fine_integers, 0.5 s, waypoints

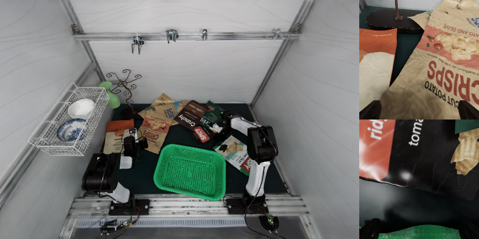R 396 -233 22, 10 11 -99, 65 -76 -2, 88. L 381 315 69, 88 5 -47, 7 -100 4, 88. Camera -132 50 885, 64 -1 -77, -1 -100 0
39565,-23277,2233,-28749,-10688,-1980,8760,38085,31484,6893,-26866,-1314,-16168,8760

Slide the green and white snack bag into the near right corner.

34136,-27988,3075,-28458,-11258,-2503,8760,38087,31485,6897,-26865,-1314,-16170,8760
